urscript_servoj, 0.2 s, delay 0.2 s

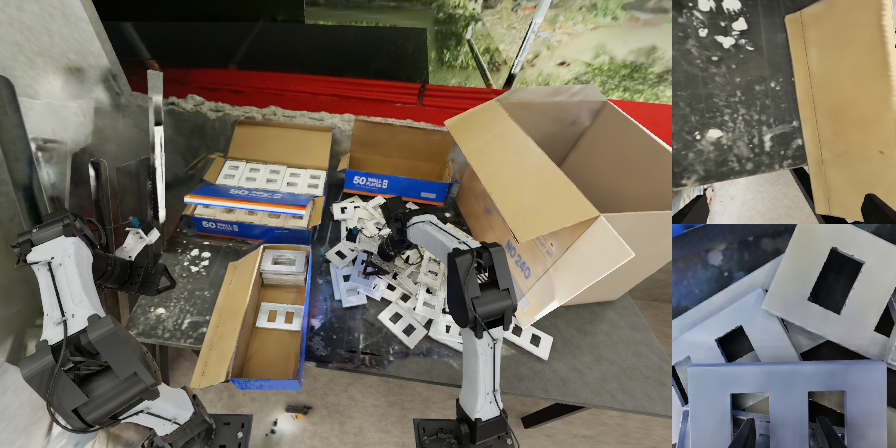R joints 17 123 93 -51 -23 -52, 407 -89 48, 4 43 -90, 95 -30 -10, 37. L joints 38 86 83 -81 24 47, 257 402 196, 31 -26 -91, -21 -96 20, 89. Camera -104 18 841, 65 -1 -76, 2 -100 3
servoj([0.2971, 2.1384, 1.6301, -0.8839, -0.4063, -0.9129]) # right
rq_move(156) # right
servoj([0.6701, 1.5092, 1.4448, -1.4126, 0.4142, 0.8279]) # left
rq_move(16) # left

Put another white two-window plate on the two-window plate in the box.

servoj([0.3025, 2.1943, 1.6174, -0.8425, -0.4418, -0.9201]) # right
rq_move(236) # right
rq_move(13) # left
